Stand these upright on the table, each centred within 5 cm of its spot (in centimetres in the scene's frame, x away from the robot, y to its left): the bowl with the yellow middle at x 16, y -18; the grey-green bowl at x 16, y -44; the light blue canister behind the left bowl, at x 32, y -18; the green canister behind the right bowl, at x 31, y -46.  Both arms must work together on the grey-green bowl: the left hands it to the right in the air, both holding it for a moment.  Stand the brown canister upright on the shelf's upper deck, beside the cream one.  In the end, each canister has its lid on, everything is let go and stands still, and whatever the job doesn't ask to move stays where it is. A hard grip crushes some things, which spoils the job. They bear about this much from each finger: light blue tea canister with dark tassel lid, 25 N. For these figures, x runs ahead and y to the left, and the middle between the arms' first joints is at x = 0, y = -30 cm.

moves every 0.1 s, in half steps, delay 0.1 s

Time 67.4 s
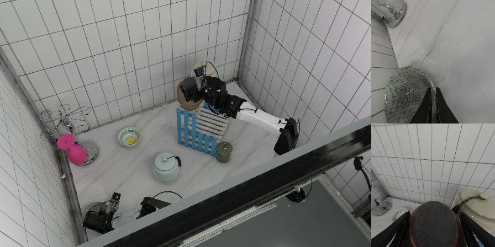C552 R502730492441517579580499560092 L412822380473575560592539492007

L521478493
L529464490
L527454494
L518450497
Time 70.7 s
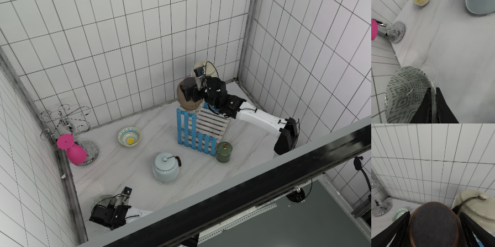C552 R502729492441517579580499560092 L427805381479575563589541480007

R503484495 L601478524497540490494
R507470491 L600480522497540490494
R522468472 L599482516497538490494
R538480454 L599482514495536491494
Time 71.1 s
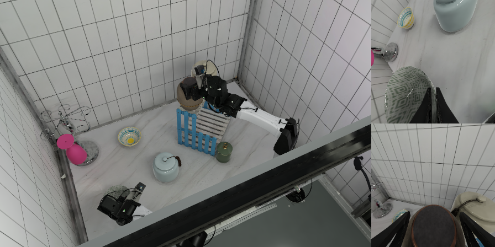C552 R502726492441515579580500560092 L440800386494575566582542460007

R551500434497500492500 L597482510495534491494
R563502422497500494500 L594482508495532491494
R567514421493496493493 L587486503493528491494
R562532428486494490493 L585490500489524494494
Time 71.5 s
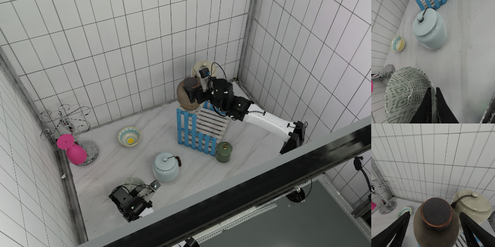C552 R508723482438515577578500562091 L456795390510573567569543442007

R549558434479486483486 L581490498489522496494
R537580436472480476486 L574490497490520498494
R527596437468474472486 L567492500490516499494
R523604434463470471486 L563490505492514501494
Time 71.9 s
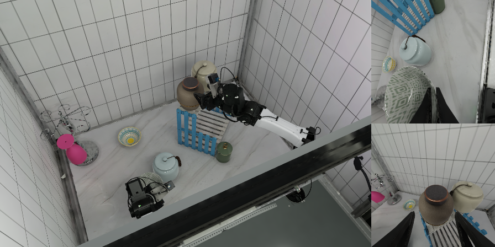C552 R515726473435522573575501566073 L472792391528574561555540427007

R521610434461466471486 L561488513496514503494
R519610435461464471486 L556484524499512504494
R519608435459464472486 L554484535501512506494
R521606434459464472490 L555484542503514506494
